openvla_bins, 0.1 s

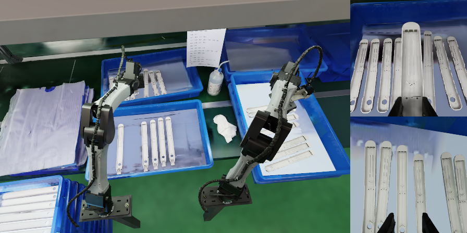R 469 -31 877, 50 39 77, 21 81 -55, 34. L -213 -187 1075, -12 -25 96, 99 -15 8, 25. Camera 939, -2 -55 -84

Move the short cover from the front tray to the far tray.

128 128 128 128 128 128 95 128 121 138 129 128 128 38
